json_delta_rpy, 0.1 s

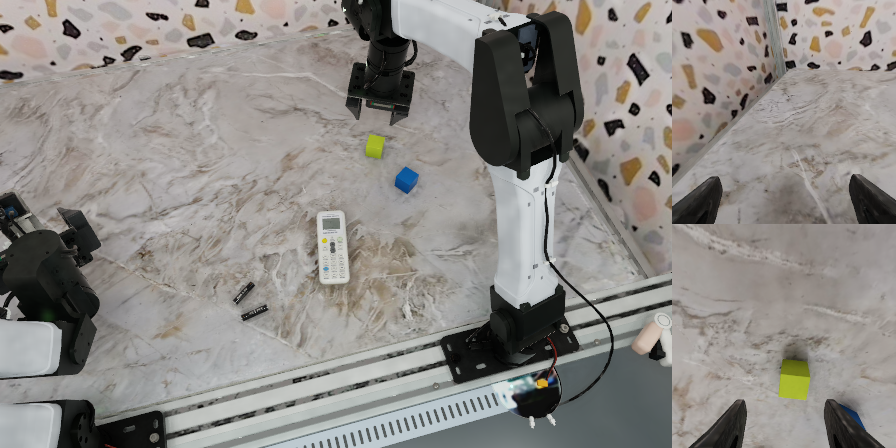R 421 -216 79, 12 1 -99, -41 -91 -6, 57. L 314 351 101, 86 46 -21, 44 -89 -14, 94. Camera -126 -4 698, 49 -12 -86, -25 -97 0

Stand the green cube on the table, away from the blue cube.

{"right": {"position": {"x": -0.2, "y": 0.2, "z": -2.4}, "rotation": {"roll": -0.1, "pitch": 0.2, "yaw": -0.1}, "grip": 0.60}}
